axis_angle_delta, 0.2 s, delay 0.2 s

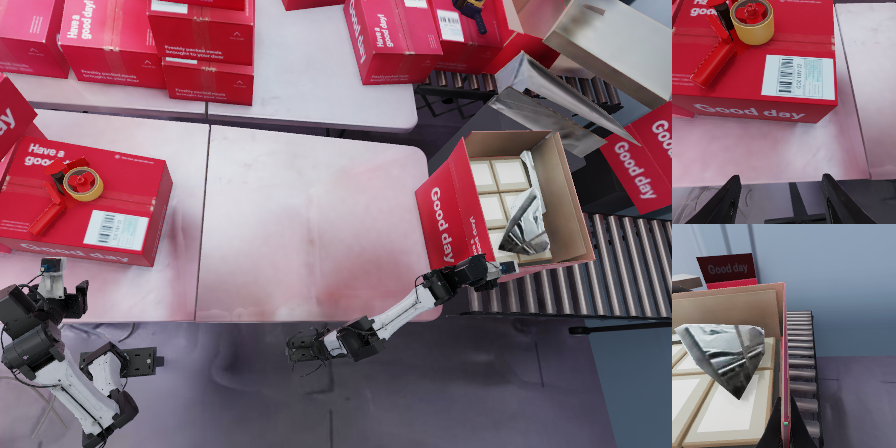R 165 -778 424, 8 -99 -11, -99 -7 -7, 4. L 189 351 330, 67 -5 -74, -8 -100 -1, 62. Camera -9 -23 1415, 29 -25 -92, -8 -97 24

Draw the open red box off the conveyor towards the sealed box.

right position: -2.9 4.1 2.1; rotation: -0.44 -0.21 -0.87 7.6; gripper: 0.0
left rotation: -0.48 0.82 0.30 0.1; gripper: 6.2
